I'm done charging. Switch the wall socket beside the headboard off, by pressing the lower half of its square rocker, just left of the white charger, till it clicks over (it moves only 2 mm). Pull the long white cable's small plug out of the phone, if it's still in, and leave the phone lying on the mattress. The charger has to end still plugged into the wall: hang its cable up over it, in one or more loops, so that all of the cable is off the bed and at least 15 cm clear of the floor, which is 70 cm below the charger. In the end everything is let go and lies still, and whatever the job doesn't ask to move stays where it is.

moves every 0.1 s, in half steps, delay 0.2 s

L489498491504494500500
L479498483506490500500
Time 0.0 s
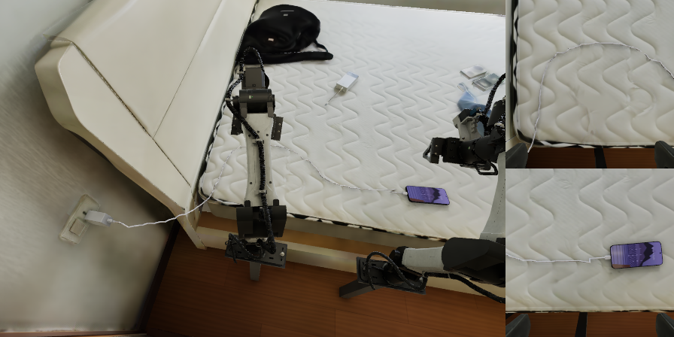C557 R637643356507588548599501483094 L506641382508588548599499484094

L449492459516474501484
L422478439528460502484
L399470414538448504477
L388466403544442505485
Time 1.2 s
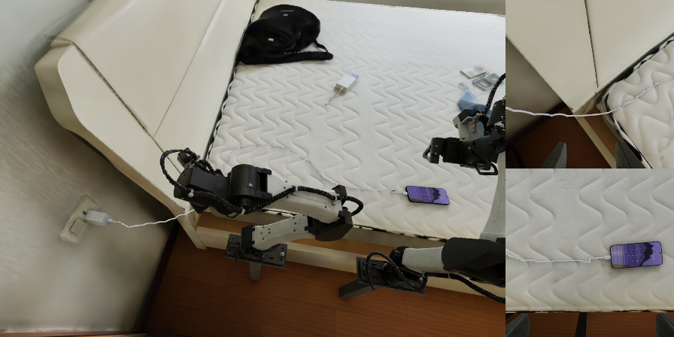C557 R637643356507588548599501483094 L459644331442561555568499573031

L415514423533488546484
L402512412527480550489
L390506412521476551484
L376496411519474549489
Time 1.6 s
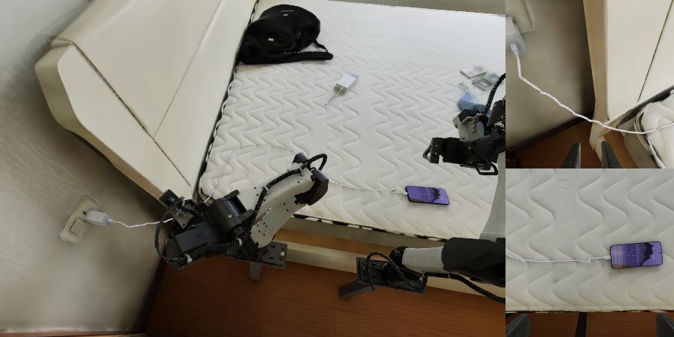C557 R637643356507588548599501483094 L446654315428545553557494582011

L358482432515478543500
L343470451508480538500
L340460476502484530500
L347456485497484524500
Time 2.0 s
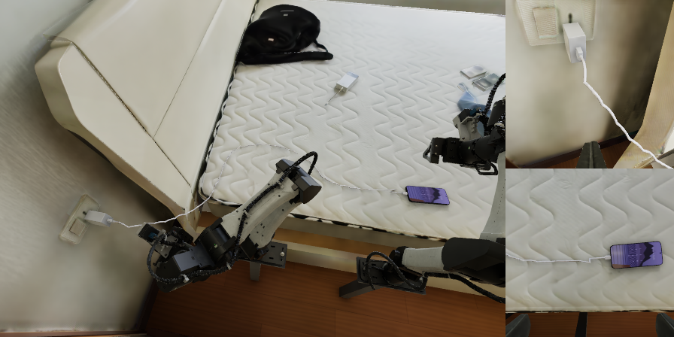C557 R637643356507588548599501483094 L427661304417530546546492588000

L385450485495484522500
L411438483493486522500
L447438483493490522500
L467448490495494518500
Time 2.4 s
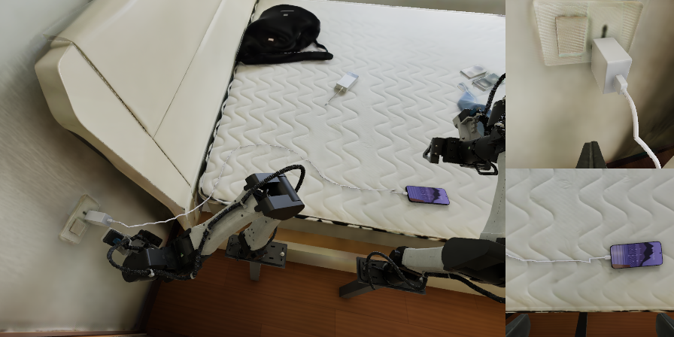C557 R637643356507588548599501483094 L408663303414528542541492591000

L480458495497498514500
L484464499497500512500
L486466501499500510500
L488466501499500510500
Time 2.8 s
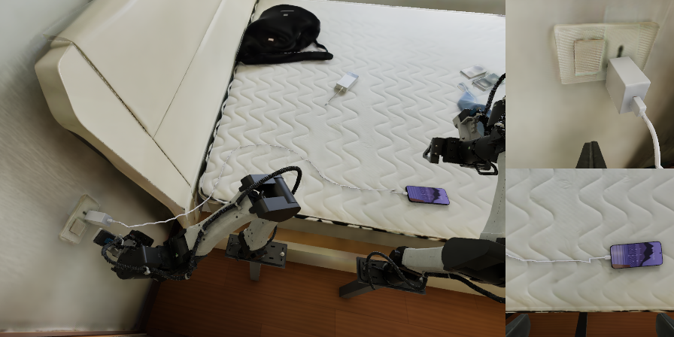C557 R637643356507588548599501483094 L406661302412525539539494592000

L490470501498500508500
L494480500498500506500
L496492500
hold
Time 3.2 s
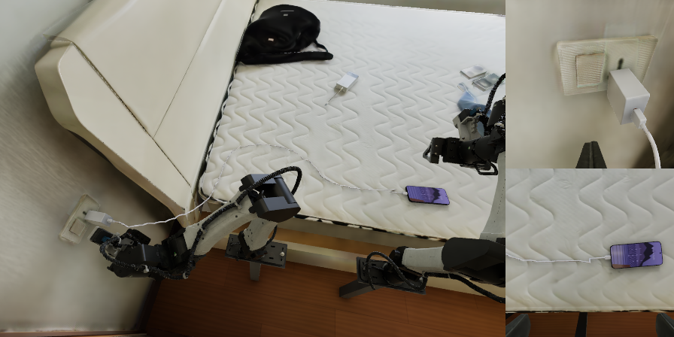C557 R637643356507588548599501483094 L404657302411522539539497592000

hold
hold
L486504507498500496500
L475508514
L459510521498500492500
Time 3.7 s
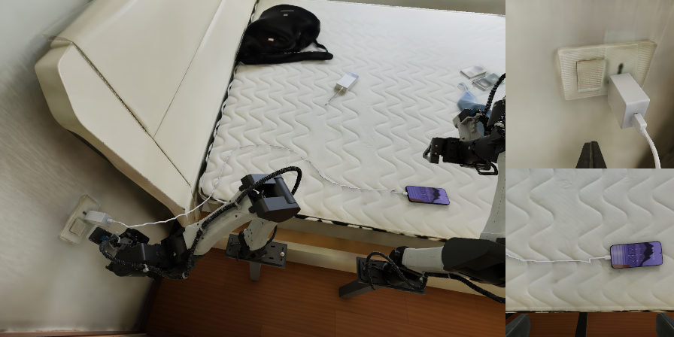C557 R637643356507588548599501483094 L404657302410522539539497592000

L451516519497500490500
L449514515498498492500
L451516511498496492500
L460516508500496492500
